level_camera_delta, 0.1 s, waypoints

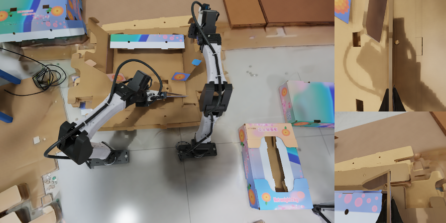R 154 724 729, -18 54 82, 97 23 7, 3. L -66 850 409, 31 88 37, 3 38 -93, 3. Camera 1017, 3 93 36, 100 -3 0

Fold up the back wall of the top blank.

R490504495501502486497 L505476519474501494497
